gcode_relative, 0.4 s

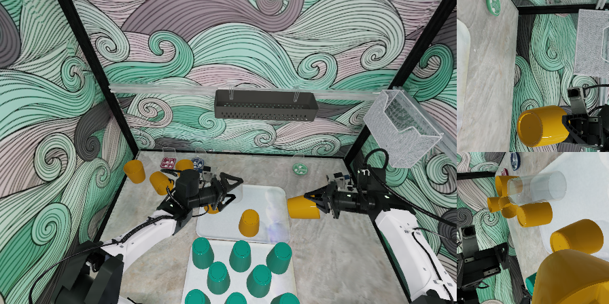R 345 -209 245, 41 76 -50, -23 -44 -87, 8. L 371 27 232, 44 -87 -23, 6 -23 97, 92. Camera -46 39 852, 69 3 -72, 5 -100 1

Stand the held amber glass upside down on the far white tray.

T1 G91 G1 X29.2 Y37.7 Z22.1 A10.0 B-3.7 C3.0 S0.0
T2 G91 G1 X-4.8 Y-7.4 Z8.1 A-5.9 B0.2 C1.0 S92.5
